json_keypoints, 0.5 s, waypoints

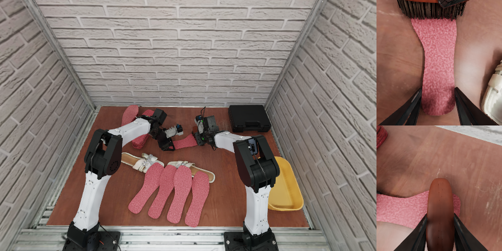R 488 -129 41, 58 26 -77, 41 -91 0, 43. L 443 30 18, 6 -46 -88, -94 -32 11, 57. Camera -52 -57 802, 63 -1 -78, 0 -100 1
{"right": {"points": [418.5, -160.2, 133.5, 475.4, -100.0, 41.2, 501.0, -157.2, 41.0]}, "left": {"points": [436.8, 85.9, 123.9, 407.4, 18.0, 21.9, 479.5, 42.4, 13.6]}}

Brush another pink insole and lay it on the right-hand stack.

{"right": {"points": [449.0, -227.7, 138.4, 512.6, -182.9, 43.9, 530.4, -227.7, 47.0]}, "left": {"points": [436.3, 85.8, 127.4, 413.0, 20.3, 24.2, 474.7, 40.9, 17.9]}}
